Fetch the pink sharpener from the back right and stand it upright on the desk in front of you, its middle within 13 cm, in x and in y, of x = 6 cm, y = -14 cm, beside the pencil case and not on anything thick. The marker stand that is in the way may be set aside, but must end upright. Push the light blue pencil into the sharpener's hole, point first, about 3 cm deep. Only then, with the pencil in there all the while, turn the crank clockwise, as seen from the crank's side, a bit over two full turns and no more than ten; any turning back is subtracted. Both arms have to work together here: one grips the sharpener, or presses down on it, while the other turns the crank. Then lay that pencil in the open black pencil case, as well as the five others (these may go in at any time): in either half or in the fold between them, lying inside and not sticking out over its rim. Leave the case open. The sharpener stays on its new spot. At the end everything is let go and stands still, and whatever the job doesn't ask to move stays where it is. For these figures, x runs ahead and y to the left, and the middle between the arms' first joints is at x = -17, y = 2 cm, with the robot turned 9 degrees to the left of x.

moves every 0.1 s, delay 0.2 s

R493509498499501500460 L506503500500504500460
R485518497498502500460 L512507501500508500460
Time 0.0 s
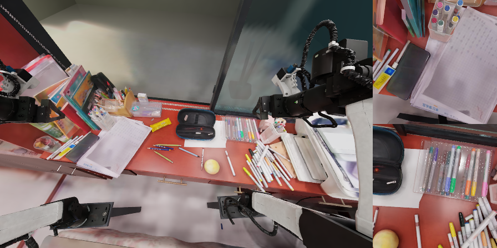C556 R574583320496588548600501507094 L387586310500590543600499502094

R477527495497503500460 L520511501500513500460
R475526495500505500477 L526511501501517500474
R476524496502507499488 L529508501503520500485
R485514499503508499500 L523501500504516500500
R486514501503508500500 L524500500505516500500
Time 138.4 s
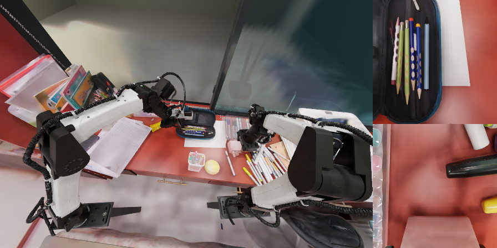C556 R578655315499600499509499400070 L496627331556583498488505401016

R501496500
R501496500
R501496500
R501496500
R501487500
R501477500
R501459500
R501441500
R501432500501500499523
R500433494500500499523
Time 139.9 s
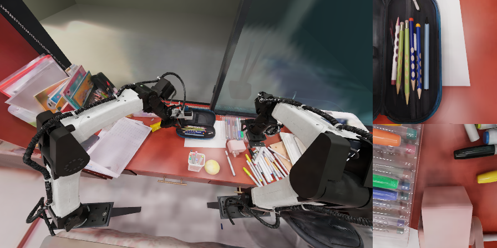C556 R579639317499600499511499401093 L496627331556583498488505401016

R500481494501426500500
R500481495501421500500
R500481495502419500500
R500481496502418500500
R500481496502417500500
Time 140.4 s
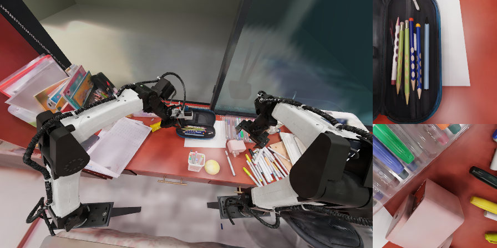C556 R579638317499600497580499440093 L496627331556583498488505401016

R500481496502417500500
R500481496502416500500
R500481496502416500500
R500481497502416501500
R499481497502416501500
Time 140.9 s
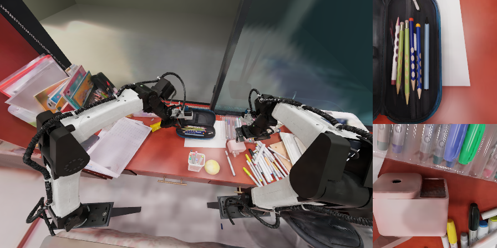C556 R580639318500600497595501533093 L496627331556583498488505401016

R499481497502416501500
R499481497502416501500
R499481497502416501500
R494483496501439497500
R489485495501461493500
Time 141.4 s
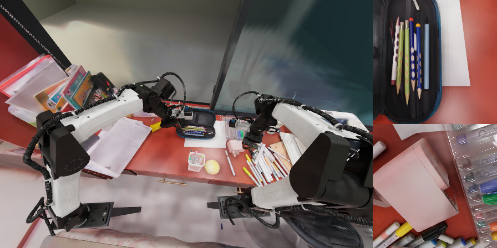C556 R579639319501600497525503597093 L496627331556583498488505401016

R482488494502479487500
R480491492503489485500
R483493493503495484500
R492491496504500488500
R496490498505503489500
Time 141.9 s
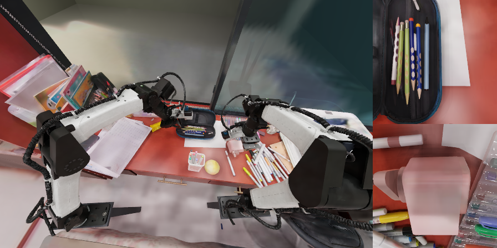C556 R572640317515599497489505599093 L496627331556583498488505401016

R497490497505503491500
R494491497504502491500
R493491496504502492500
R494492497504502492500
R495493496503502493500
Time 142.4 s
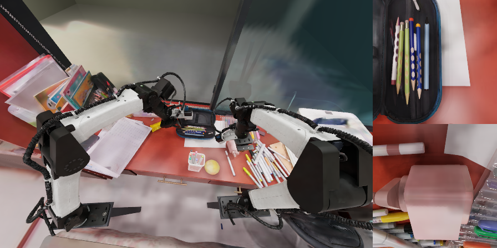C556 R569640317527596499490503599093 L496627331556583498488505401016

R497493496502502494500
R498493497501502496500
R499494496501501497500
R500494496
R500494496
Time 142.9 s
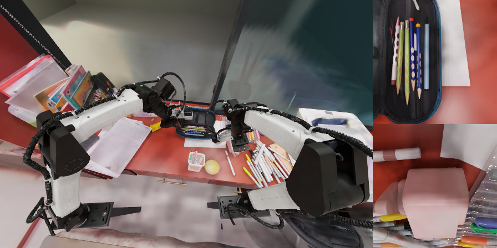C556 R567640317533594502492501600093 L496627331556583498488505401016

R500494496
R499494496
R499494496
R500494496
R501494496
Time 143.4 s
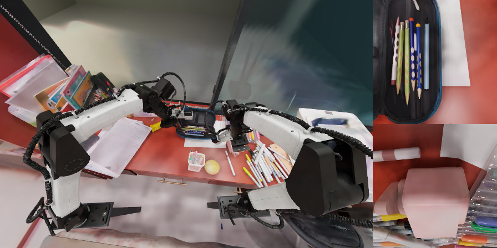C556 R567640317534594502492501600093 L496627331556583498488505401016

R501494497
R501495498
R500496499
R500497501
R500498501
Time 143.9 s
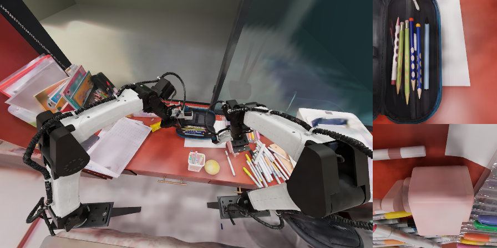C556 R567639316534594501492502600093 L496627331556583498488505401016

R500499502
R499499502
R499499502
R500499502
R499499502
R499499502
R499499502
R500499502
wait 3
R501502501
R503505501
R506510500500498500500
R508515500
R510519499500496500500
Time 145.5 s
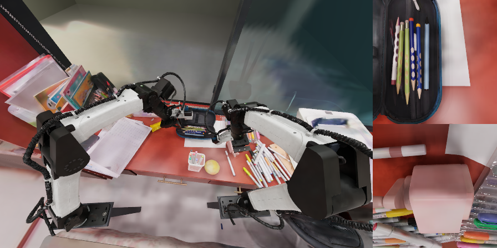C556 R567639316534594502492501600093 L496627331556583498488505401016

R511521498499496500500
R510519499500497500500
R508518501
R508519501
R508520501
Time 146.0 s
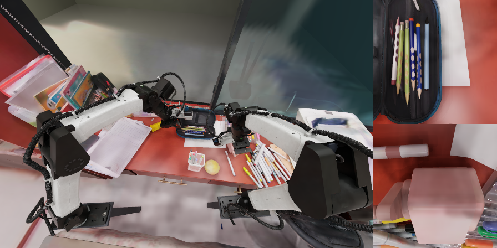C556 R570643315534594502489501599093 L496627331556583498488505401016

R509522500
R508523499
R507521499
R506520498
R507521498497499499500
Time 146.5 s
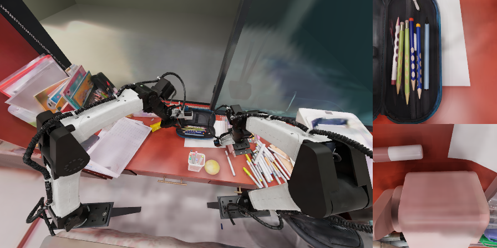C556 R571647316533594505489499599093 L496627331556583498488505401016

R507523496496499499500
R507522496496499499500
R507522495496499499500
R507521496496499499500
R506520495496499499500
